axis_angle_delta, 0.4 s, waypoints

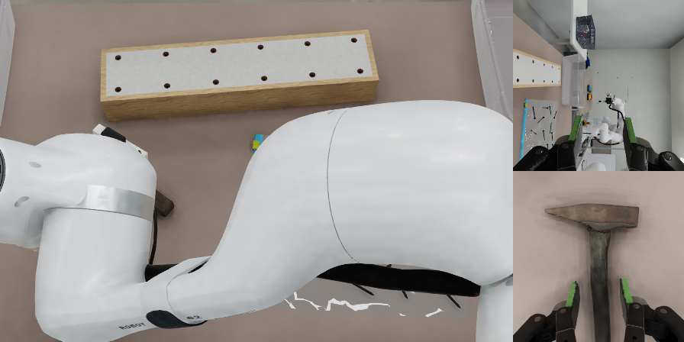R 334 179 30, 22 -13 -97, -50 -87 1, 45. L 482 292 276, 46 -89 -4, -2 -6 100, 45. Camera 15 -10 854, 45 -1 -89, -1 -100 0

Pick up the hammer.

right position: 0.0 0.1 -1.5; rotation: 0.94 -0.30 0.17 0.1; gripper: 4.2
left position: 0.0 0.0 0.0
